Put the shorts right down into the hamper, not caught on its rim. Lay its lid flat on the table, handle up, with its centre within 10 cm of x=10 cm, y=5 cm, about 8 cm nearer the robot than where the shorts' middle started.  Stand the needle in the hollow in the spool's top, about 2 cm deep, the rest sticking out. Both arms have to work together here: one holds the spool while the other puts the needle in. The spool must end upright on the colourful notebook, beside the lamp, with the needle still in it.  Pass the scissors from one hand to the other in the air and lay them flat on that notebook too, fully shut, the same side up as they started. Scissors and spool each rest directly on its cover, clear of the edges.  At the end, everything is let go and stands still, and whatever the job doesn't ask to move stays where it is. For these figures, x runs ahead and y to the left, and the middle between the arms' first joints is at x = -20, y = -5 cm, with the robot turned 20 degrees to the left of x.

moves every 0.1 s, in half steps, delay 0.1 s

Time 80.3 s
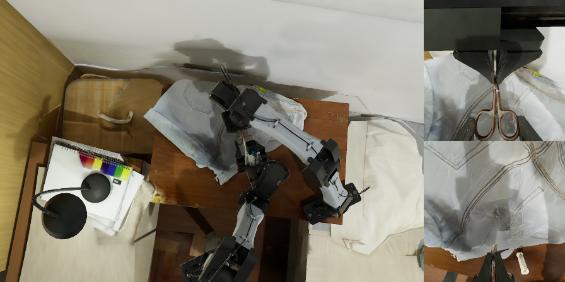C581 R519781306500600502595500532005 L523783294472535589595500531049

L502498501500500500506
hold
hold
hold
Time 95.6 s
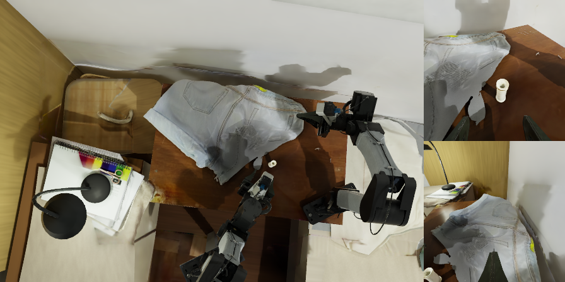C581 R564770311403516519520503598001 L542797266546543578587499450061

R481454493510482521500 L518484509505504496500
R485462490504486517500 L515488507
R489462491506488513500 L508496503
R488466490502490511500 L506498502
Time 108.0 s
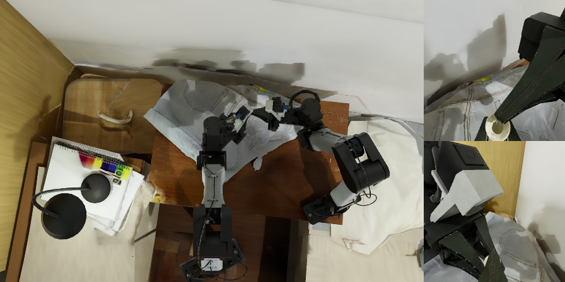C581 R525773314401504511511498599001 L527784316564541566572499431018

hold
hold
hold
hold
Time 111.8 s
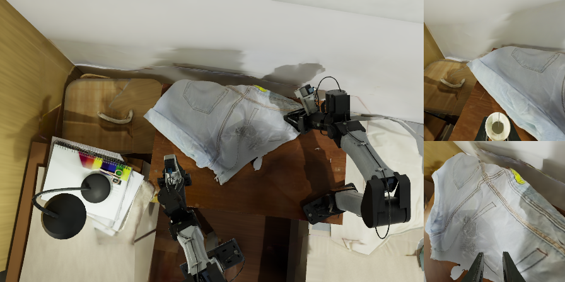C581 R561791315431567527571553547023 L464786279484540590598500518018

R540494535485522486500 L433510441499464497490
R539494532484524488500 L433510441499464497490
R539492532484524488500 L433510441499464497490
R539492532484524488500 L436512440499466497490
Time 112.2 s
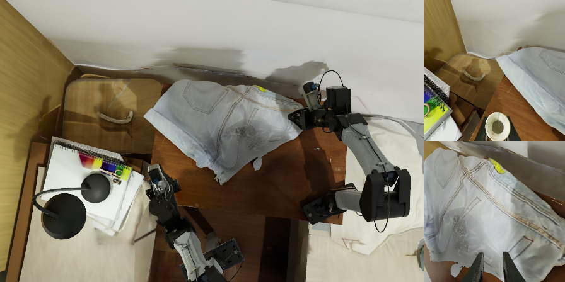C581 R565794316439576523579553533023 L451786271467540586593500536018

R540494535484524485500 L436512440499464497490
R541494533484524485500 L435512438499464497490
R539494532484522485500 L437516439499464497490
R542494531484522485500 L436518440499464497490
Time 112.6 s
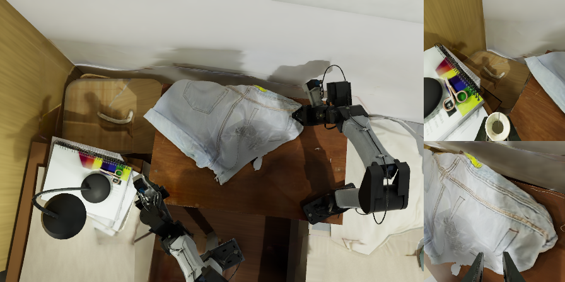C581 R570796317448584517585550517023 L439786263451539578585500553018

R542496531484524485500 L436524440499464494490
R542496531485524486500 L436522440497464493490
R540496530484524485500 L434514444499464494490
R540496530483522486500 L429504448501464498490
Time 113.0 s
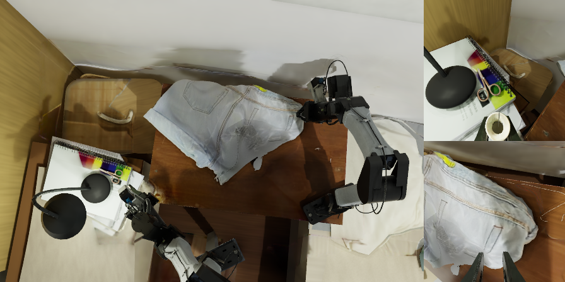C581 R574799318456589510590544502023 L428789253438541567574500568018

R540496530485522486500 L430500453503466499490
R532492528492518490500 L450498466503474499490
R523488524500512493500 L459498471503478499490
R517484522502508497500 L462498474503480499490
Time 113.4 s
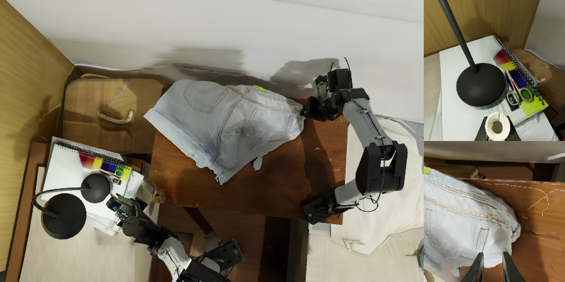C581 R578800319462592504592538491023 L419790247429542557563500578018

R515484521504506498500 L461498473502480501490
R512484522506504499500 L467498477502482501490
R513484520506504499500 L472498480502486501490
R511486516 L477496483503488499490
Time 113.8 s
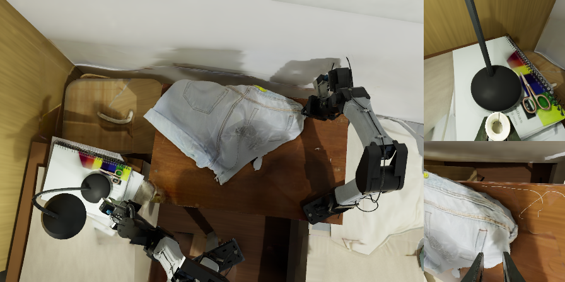C581 R579800320463593505592537489023 L413790243424541551556500583018

R506492509 L479496484503488499490
R502496504 L481496485503488499490
L482502484503488499490
L484502485503490499490
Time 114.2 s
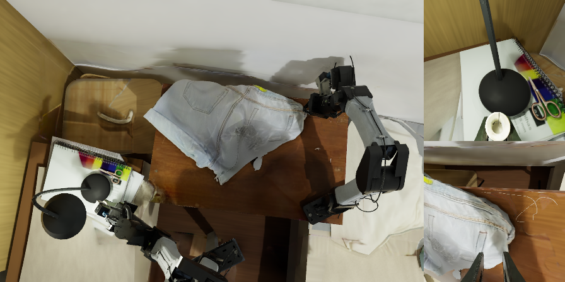C581 R580799322463593506592537488023 L410789242422541547552500586018

L489500488502492501490
L493496493502494501490
L495496497
L495498497
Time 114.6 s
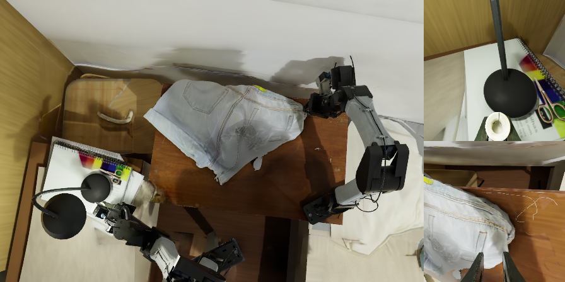C581 R580799322463593506592537488023 L408790240421541545550500587018

L497498498
L498498496
L497498498
hold
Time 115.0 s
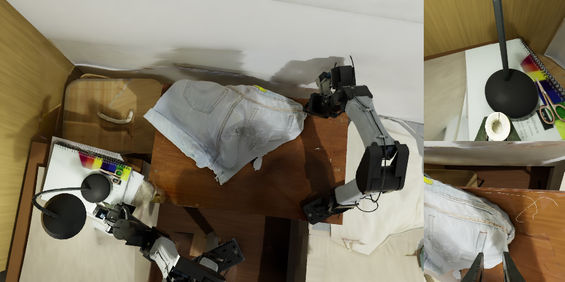C581 R580799322463593506592537488023 L408790240420541545549500587018

hold
hold
hold
hold
R501518498500500500532 L501512498
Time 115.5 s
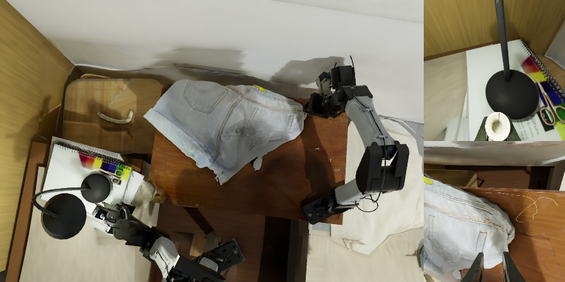C581 R580799322463593506592537488023 L408790240420541544548499588018

R501532498500498500532 L501522498
R502544494498498499515 L503534495
R502548485 L509536494
R502548478493498500500 L513536491497500493490
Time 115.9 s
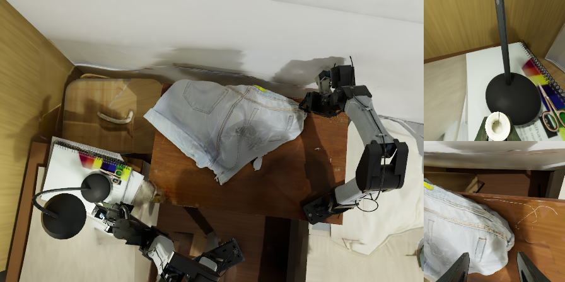C581 R580801324463593509592537489055 L406790241419538545548499588018

R502544478493498500500 L514534492497500493490
R501542479493498500500 L515534491497500493490
R501540479 L518534490495500492490
R501538479 L518536490495500492490
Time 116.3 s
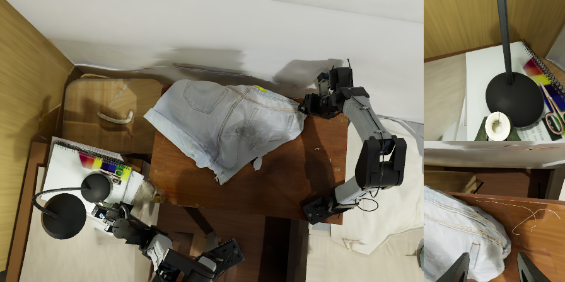C581 R580805324463593508592537489055 L405792241419537545548499588018

R501536479 L518538490497500493490
R500536478 L518538490495500492490
R500530478 L521536490495500492490
R500526478 L519528488495500492490
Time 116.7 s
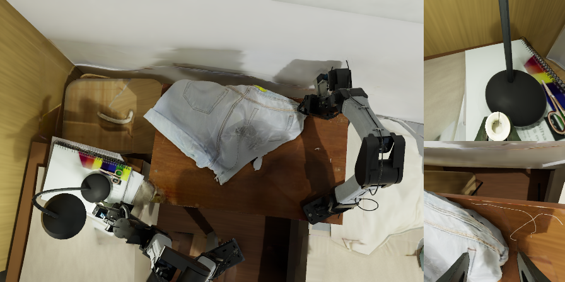C581 R580807324463593508592537489055 L405794241419537545548499588018

R500522481 L518526490495500492490
R500520481 L518526490495500492490
R500520481 L518526490495500492490
R500520481 L515522491497500493490
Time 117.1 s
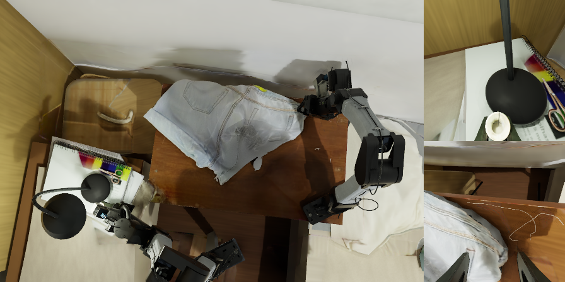C581 R580808323464593507592537489055 L406795240419538544548499588018

R498516485 L510514495
R498510492 L507510497
R498504496 L507508497
L507508497
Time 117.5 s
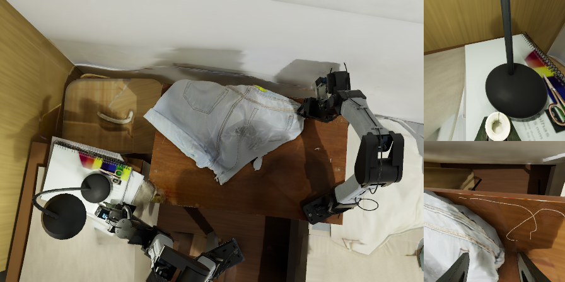C581 R580810321464593505592537489055 L407796240419539544548499588019

L506508499
L506508499
L504506498
L504506498
L504506498
L504506498
R498500499502500501460 L503506499498500499538
R498500499502500501460 L503506499498500499538
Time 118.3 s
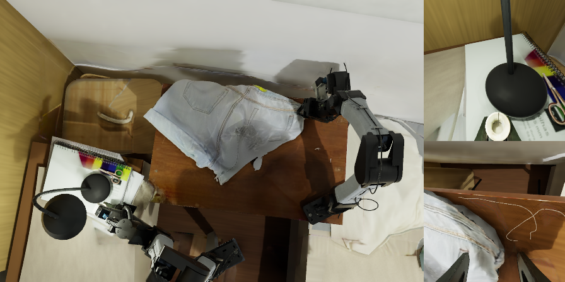C581 R580810321464593505592537489045 L408797239420540544548499588026

R498498499500500500466 L496496502501500503521
R503498499501500498483 L487480506503500507500
R500498500501500498491 L488480507503500507500
R500498500501500498491 L487480506503500507500
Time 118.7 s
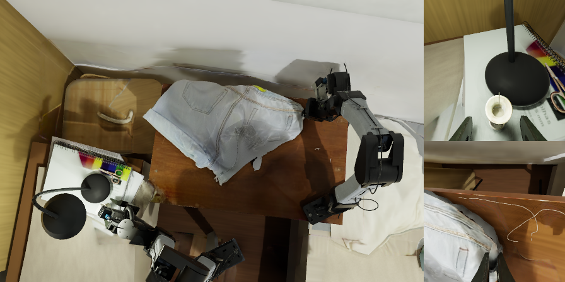C581 R580810321463593505592538488010 L409800239421543543547499588055

R501498498501500498491 L488480507503500507500
L488482507503500507500
L490484505
L493490503
